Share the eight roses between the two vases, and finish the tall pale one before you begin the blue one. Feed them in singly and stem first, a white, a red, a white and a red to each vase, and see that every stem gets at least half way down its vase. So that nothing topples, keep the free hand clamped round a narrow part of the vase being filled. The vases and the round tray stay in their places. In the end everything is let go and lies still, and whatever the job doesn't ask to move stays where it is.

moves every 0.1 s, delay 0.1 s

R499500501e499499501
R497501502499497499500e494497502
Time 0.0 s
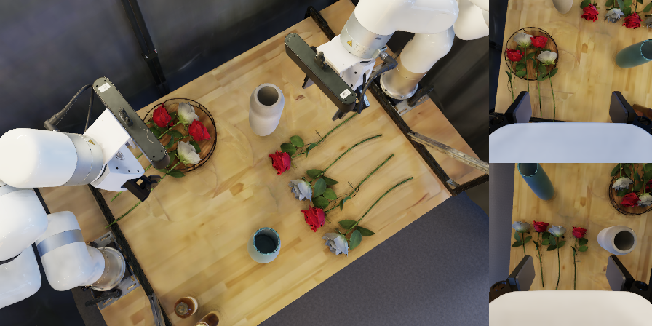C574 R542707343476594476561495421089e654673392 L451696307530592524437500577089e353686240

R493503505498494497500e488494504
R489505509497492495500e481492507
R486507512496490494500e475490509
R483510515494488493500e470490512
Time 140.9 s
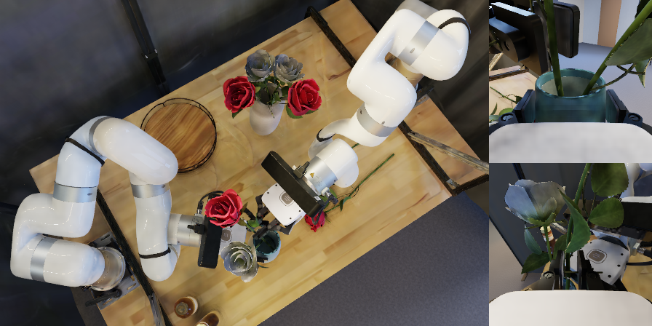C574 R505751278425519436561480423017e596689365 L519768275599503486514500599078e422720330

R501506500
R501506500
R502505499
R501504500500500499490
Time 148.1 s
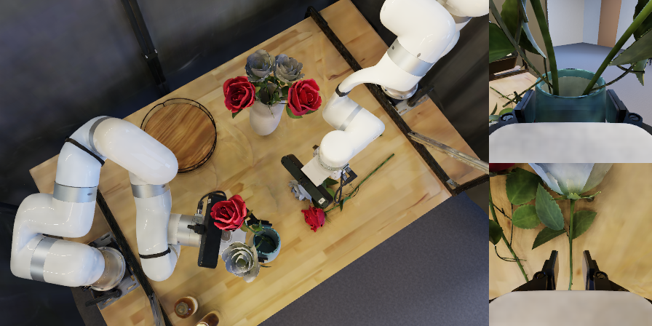C574 R563798334513598512565500424032e611671390 L519768275599503486514500599078e422720330

hold
R500505500500500500496
R500509500
R501510501
R501509501
R500508500
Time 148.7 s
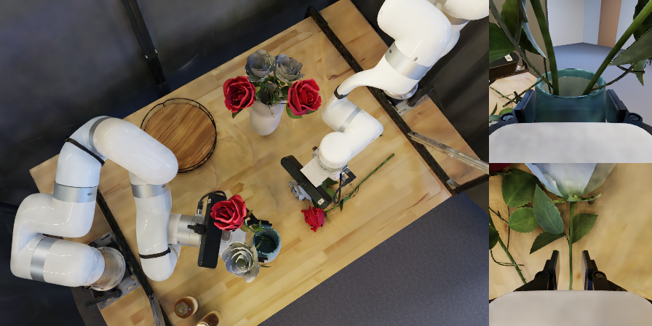C574 R563802334513598512565500424029e610672388 L519768275599503486514500599078e422720330

R500508500
R500506500
R500505500
R500505500
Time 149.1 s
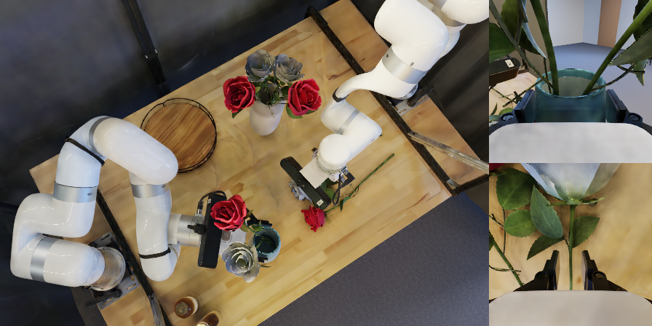C574 R563804334513598512565500424029e608672387 L519768275599503486514500599078e422720330

R500505501
R501505501
R500505500
R500504500
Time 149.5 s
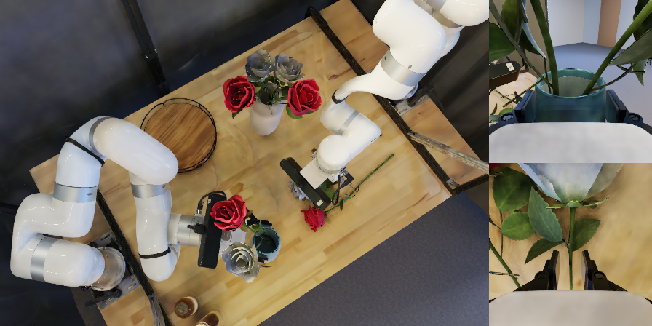C574 R563806334513598512565500424029e608673386 L519768275599503486514500599078e422720330

R500504500
R500503500
R500503500
R500503500
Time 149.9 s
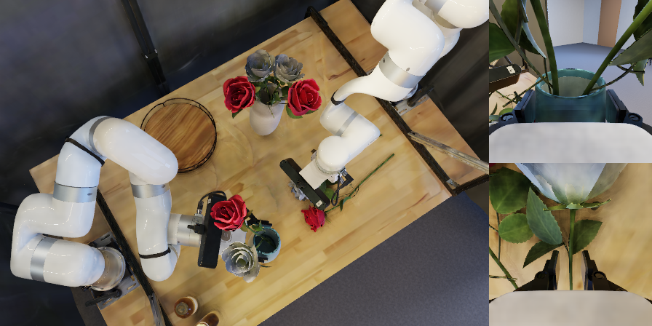C574 R563807334513598512565500424029e607673385 L519768275599503486514500599078e422720330

R500504500
R500504500
R500504500
R500503500
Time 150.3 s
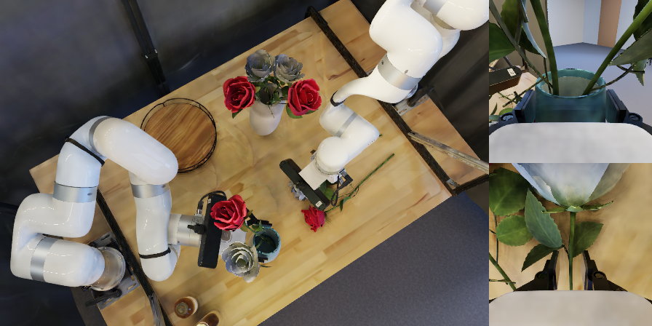C574 R563809334513598512565500424029e606674384 L519768275599503486514500599078e422720330

R500503500
R500502500
hold
hold
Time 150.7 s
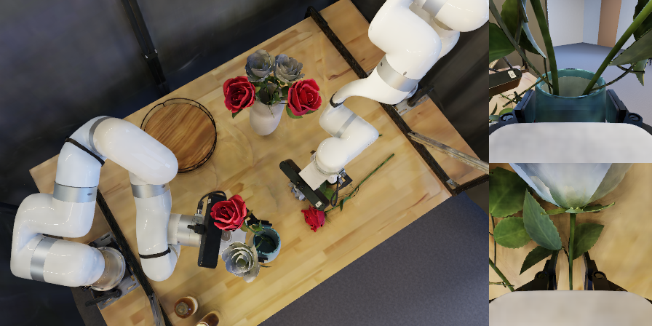C574 R563810334513598512565500424029e606674384 L519768275599503486514500599078e422720330

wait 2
R500500500500501500471
R500500500500500500471
R500501500500500500481
hold
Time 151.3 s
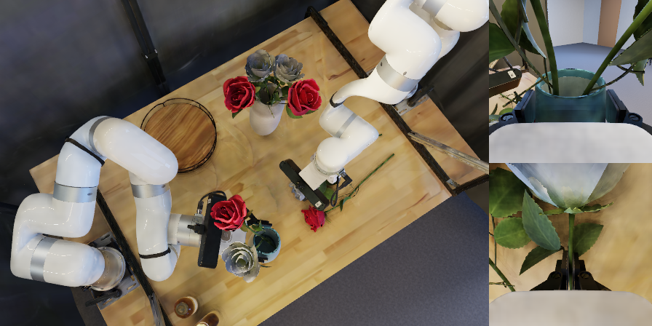C574 R563810334513598512564500424004e606674384 L519768275599503486514500599078e422720330

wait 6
R500494500
R500488500
R499484499
R499484499
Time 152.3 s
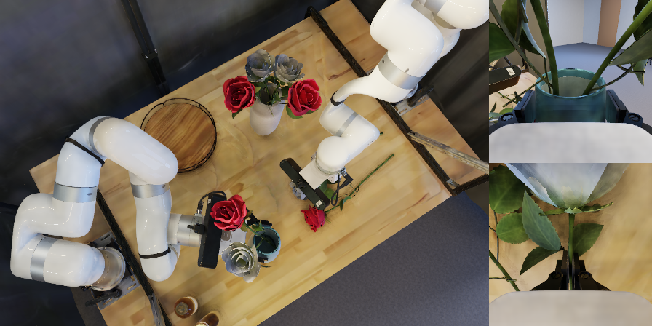C574 R563806334514598512564500423004e607673386 L519768275599503486514500599078e422720330

R499489499
R499489499
R499487500
R499484499
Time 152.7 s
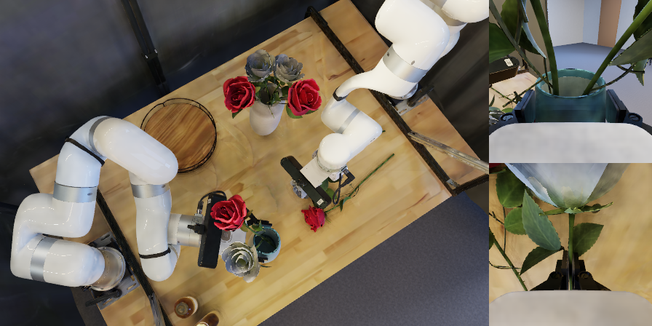C574 R564802334514598512564500423004e609672388 L519768275599503486514500599078e422720330

R499484498
R499489498
R499495499
hold
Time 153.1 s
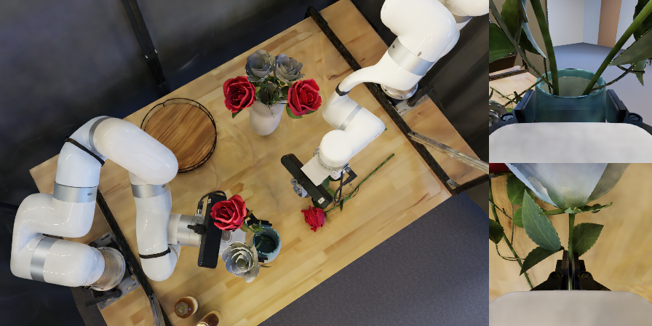C574 R563798334514598512564500423004e611671390 L519768275599503486514500599078e422720330

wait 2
R498498495498499501497e501500501
R494494483494497502497e502499501
R489488467488495505497e503499501
R483479452483493508496e504499501
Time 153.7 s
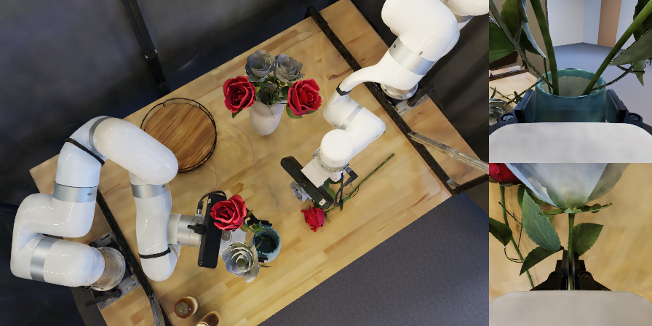C574 R561795327510600503567496426004e612670391 L519768275599503486514500599078e422720330

R480470442480491511496e505499501
R477458434477489514496e506498502
R475447430475488517496e507498502
R474435430474489520495e507498502
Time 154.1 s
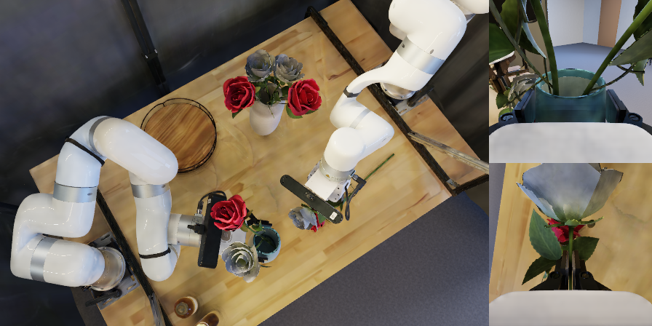C574 R551779300492595469580488441005e614670391 L519768275599503486514500599078e422720330

R475425436474491523496e508498503
R476415444474493525495e508498504
R479410454476494525496e507498504
R481409465479497526496e506498504
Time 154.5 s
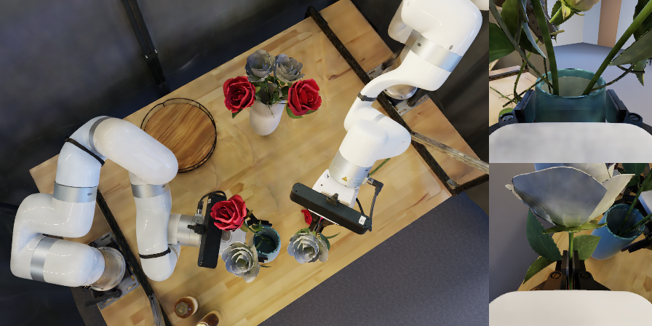C574 R540744276467569435589500454004e617669392 L519768275599503486514500599078e422720330

R485410476481500525497e506498503
R488417488483502523497e506499503
R487425499485504521497e505499503
R491437504489505518497e504499503
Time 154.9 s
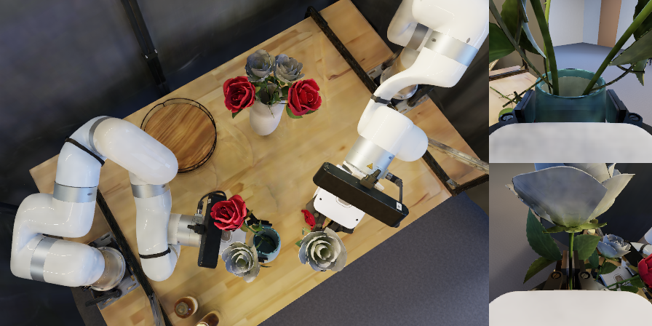C574 R535713269449539423586517451004e619668394 L519768275599503486514500599078e422720330

R494450507492505514497e503499502
R498462505493504510497e502499502
R499479504496503505497e501500501
R501493501e500500501
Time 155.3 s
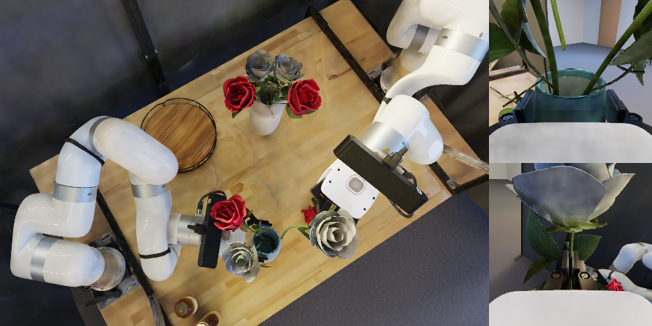C574 R532694272437519424577527443004e620668394 L519768275599503486514500599078e422720330

R502497499
hold
hold
hold
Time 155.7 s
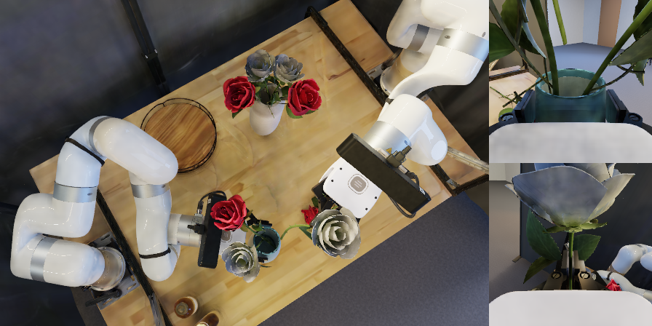C574 R532693272437519424577527443004e620668394 L519768275599503486514500599078e422720330

hold
R495504500
R491507499499499500497
R487512501
R485513503
R490509501
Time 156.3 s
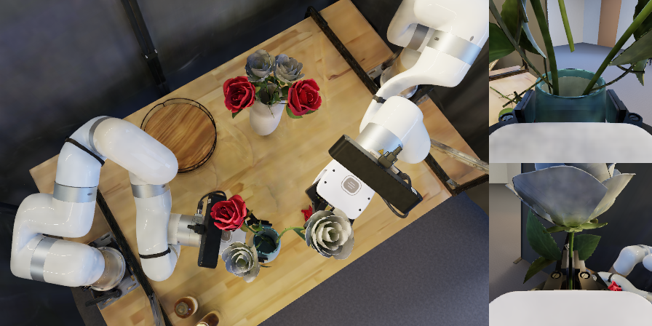C574 R529696271438517423578526443004e619669393 L519768275599503486514500599078e422720330

R494511499
R497513497
R497517496
R497516495502501501496
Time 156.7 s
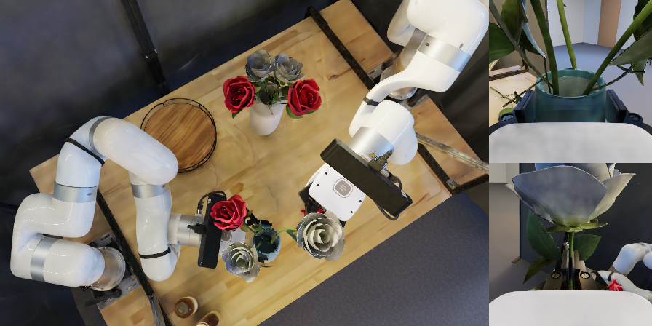C574 R527699271438517423578526443004e617669390 L519768275599503486514500599078e422720330

R497516496
R499515494
R497516496502500500496
R498511497
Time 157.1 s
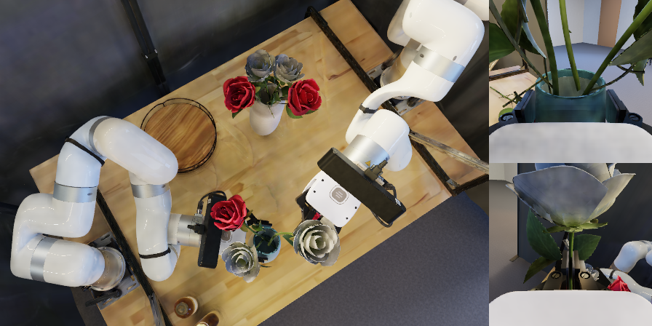C574 R525706269437519425577529443004e615671386 L519768275599503486514500599078e422720330

R500509496
R500511495501500500496
R500516494
R500514494502500500496
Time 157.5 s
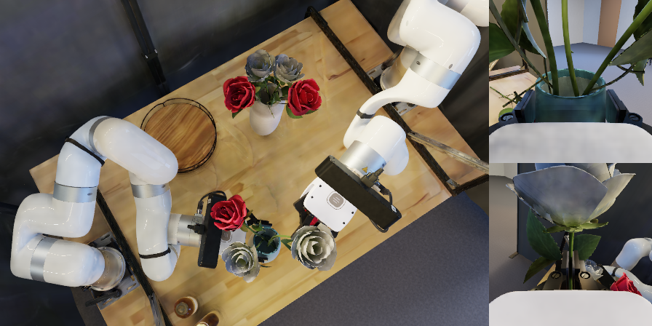C574 R525710267437520425577529443004e614672383 L519768275599503486514500599078e422720330

R499514493503500501496
R499514493
R499515494502501500496
R500512496
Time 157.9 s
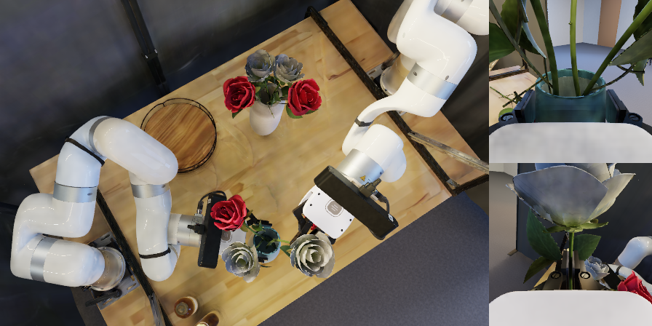C574 R525716265436522426576532444004e613674380 L519768275599503486514500599078e422720330

R501510496
R498513497501500500496
R498517497502500500496
R499516497502500500496
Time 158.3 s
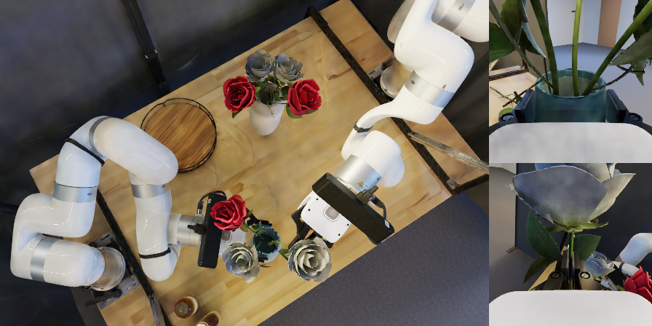C574 R525721264436523426576533444004e612675377 L519768275599503486514500599078e422720330

R499515497
R499515496502500501496
R499516496
R499512497
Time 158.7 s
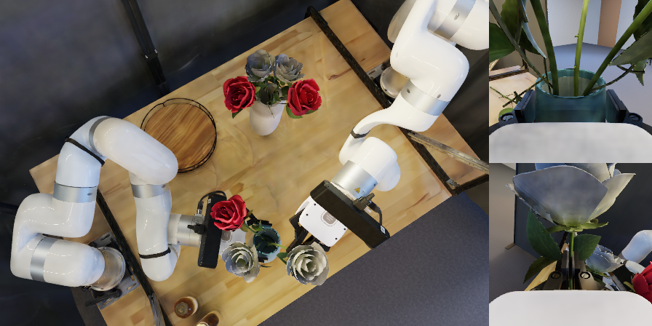C574 R524727262436524427576534445004e611677374 L519768275599503486514500599078e422720330

R498512500502500500496
R498513500
R498515500
R498517501501501500496
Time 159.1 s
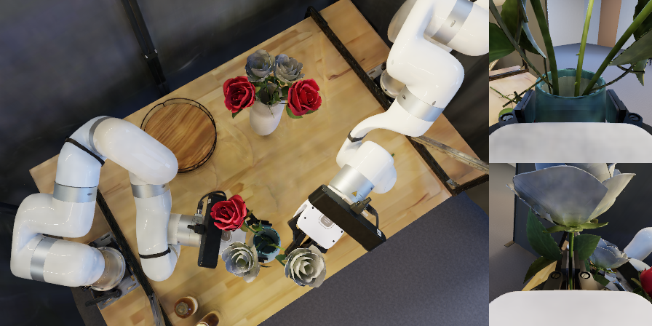C574 R523731262436524427576535445004e610679371 L519768275599503486514500599078e422720330

R498517501
R498517500502500500496
R497517501
R499512500
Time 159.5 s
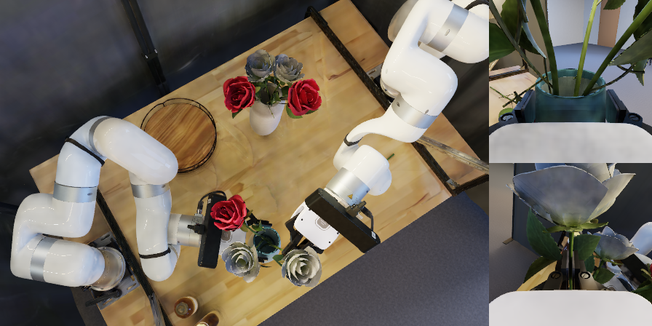C574 R522737262435525428575536445004e608681369 L519768275599503486514500599078e422720330

R498512501
R498513502
R497516504502500500496
R497516503
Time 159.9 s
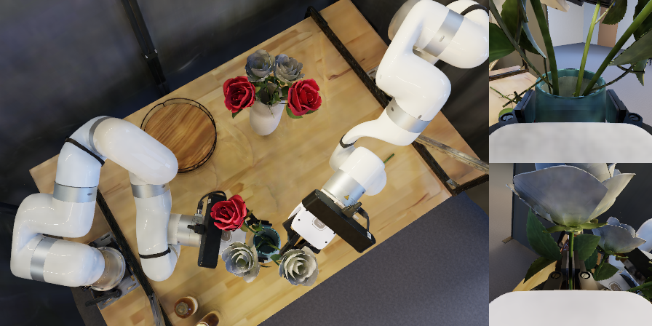C574 R521742263435526428575537446004e607683367 L519768275599503486514500599078e422720330

R498513502
R498512502
R498511502
R498510502
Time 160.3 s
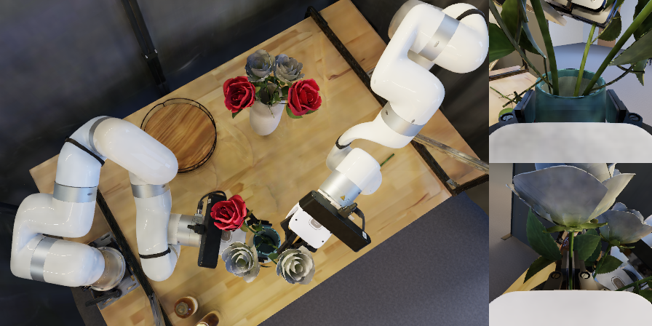C574 R521747264435526428575537446004e605684366 L519768275599503486514500599078e422720330

R498510502
R499508501
R499507501
R499506501
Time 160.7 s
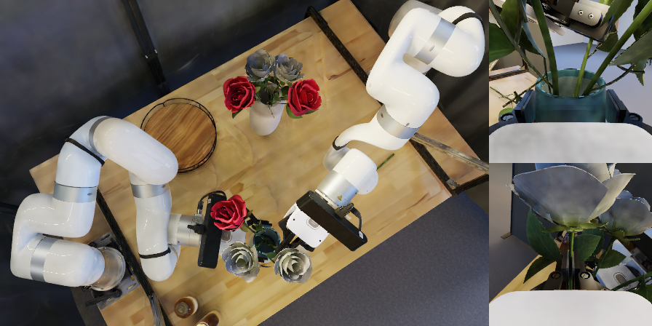C574 R520750265435527428575537446004e604686365 L519768275599503486514500599078e422720330

R499506502
R499506502
R500505501
R500505501
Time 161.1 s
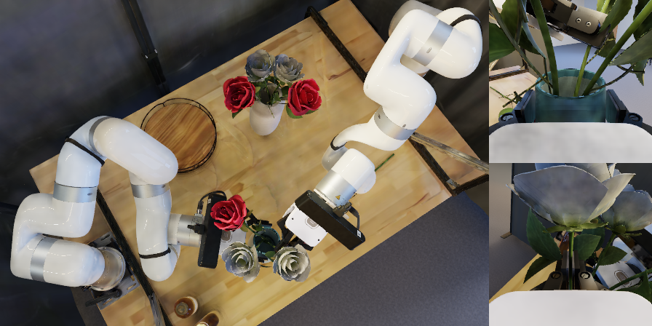C574 R519751265435527428575537446004e603686364 L519768275599503486514500599078e422720330

R500505501
R499505501501500500497
R500504500
R500504501
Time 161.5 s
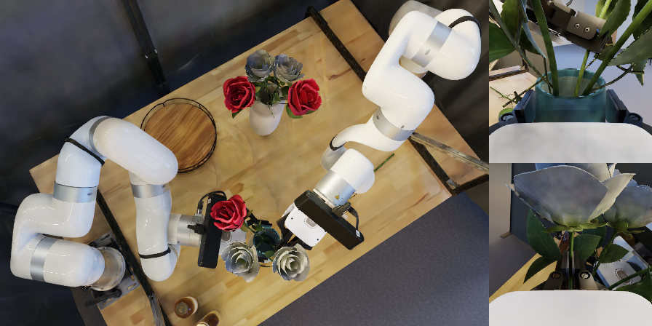C574 R519752265435527428575538446004e602687364 L519768275599503486514500599078e422720330

R499505501
R499506501
R499507502
R499508502
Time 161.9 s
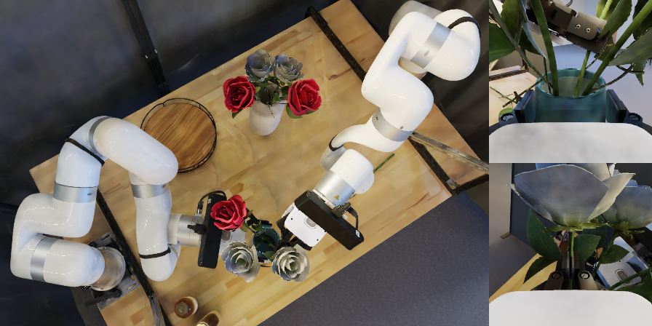C574 R519752265435526428575538446003e602687363 L519768275599503486514500599078e422720330

R499509502
R499510503
R499510503
R499509503
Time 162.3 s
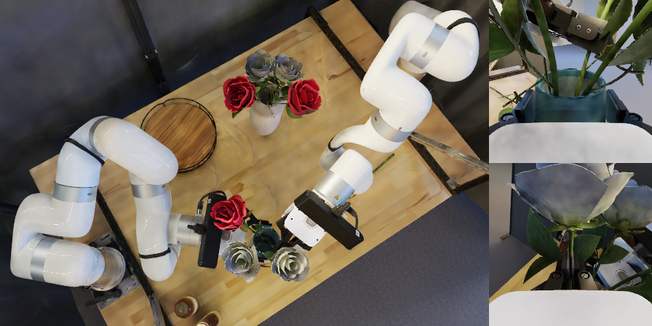C574 R519752265435525428575538446003e602688363 L519768275599503486514500599078e422720330

R499509503
R500509503
R500509503
R499509503
R499509503
R500509503
R500509503
R499509503
R499509503
R500509503
R500509503
R499509503
R500505501501500500520
R500500500500500500520
R500501500500500500516
R500498500500500500505
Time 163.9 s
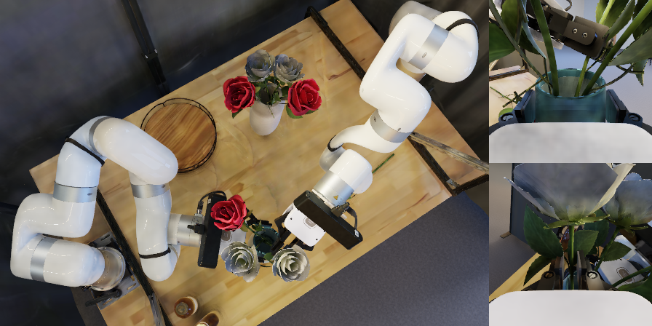C574 R519753266435525428575538446021e601688363 L519768275599503486514500599078e422720330

hold
hold
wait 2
R502498503502500499500e504495504
R508494511507501496500e516482515
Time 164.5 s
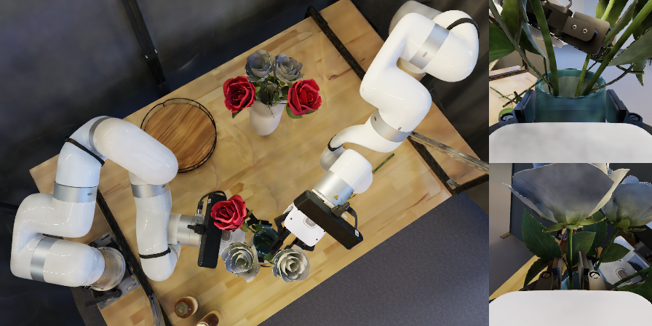C574 R519754266436527428575538446021e603687364 L519768275599503486514500599078e422720330

R517489522511502492500e527469529
R525486529511501490500e531465541
R528490530509499489500e527470543
R521494522506499491500e518481532
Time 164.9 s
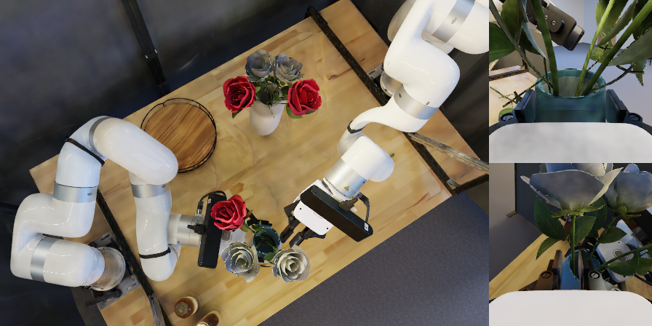C574 R529752276441548435581535453021e612677375 L519768275599503486514500599078e422720330

R508495511502500496500e508492515
R502497502
hold
hold
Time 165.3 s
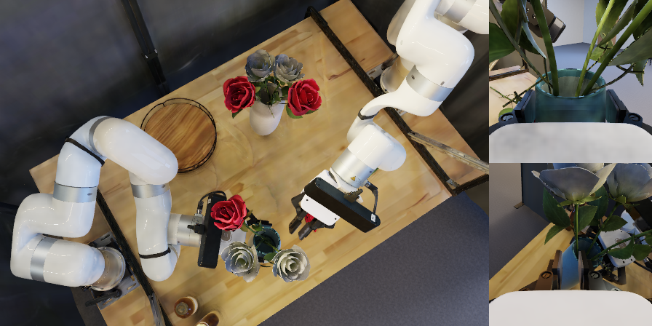C574 R531751279443551436582533453021e615673381 L519768275599503486514500599078e422720330

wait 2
R502502499e500500500
R507507495501499497500e500500499
R515515490502498492500e500501498
R521521487503497489500e500501497
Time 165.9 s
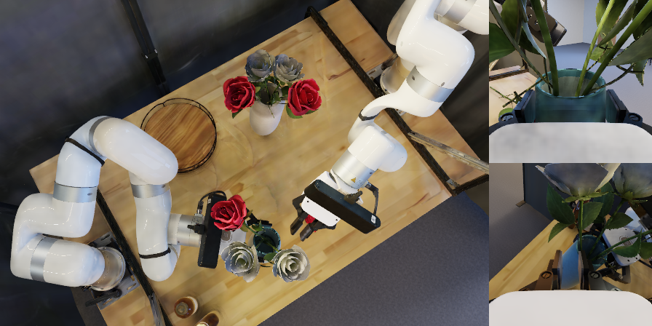C574 R534754277446556436584529455021e615673380 L519768275599503486514500599078e422720330

R527527485504497486500e501501496
R533532486506497484500e501502495
R538536488508498482500e501502495
R543538491511499481500e501502494
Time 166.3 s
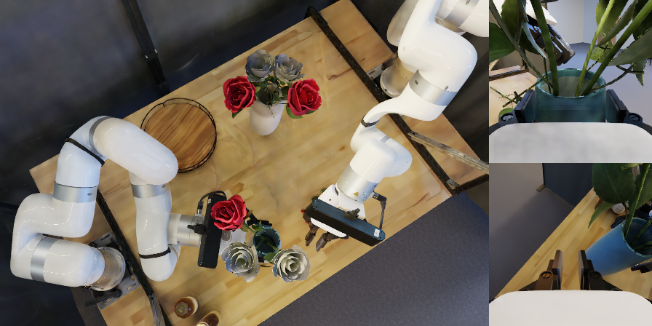C574 R547768272464572441591511459021e615674379 L519768275599503486514500599078e422720330

R544540498514500482500e501503494
R543539506516502483500e500503494
R545539512518503484500e501503493
R544536518519504486500e502503493
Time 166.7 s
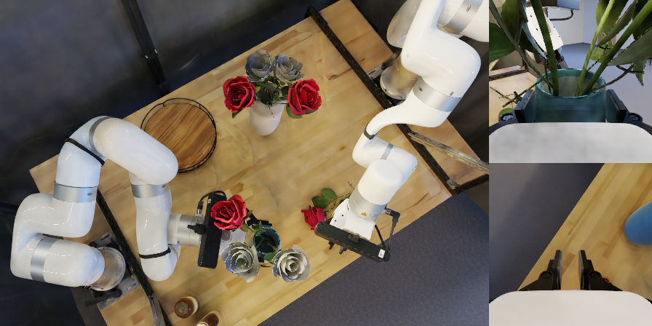C574 R567786275485591462590497457021e616675376 L519768275599503486514500599078e422720330

R539532526521506488500e501503493
R534527532522507491500e501503493
R529522535522508495500e502503493
R524517538523509498500e502503493
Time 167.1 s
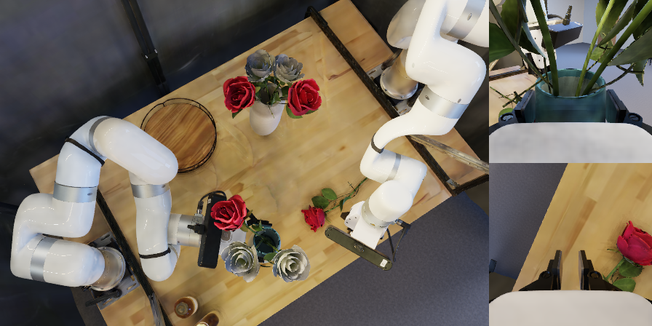C574 R581798289496600495584501446021e616676374 L519768275599503486514500599078e422720330

R518511538522509500500e501503493
R512505536520508503500e501503494
R508501534518507504500e501503495
R505499530516507505500e501503495
